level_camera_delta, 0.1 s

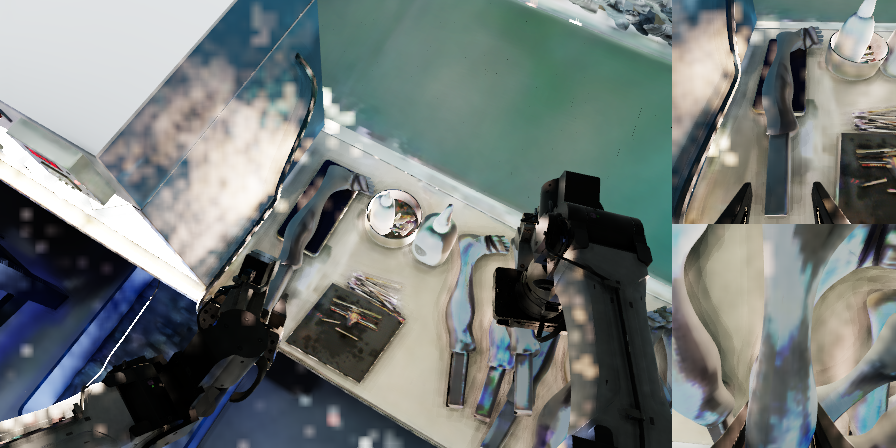R 245 696 172, 5 100 -6, 99 -6 -15, 39. L -94 695 204, 30 59 75, 91 5 -40, 45. Camera 756, 0 91 41, 100 0 0

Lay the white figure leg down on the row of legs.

R500504501501500499461 L507505511503502495499
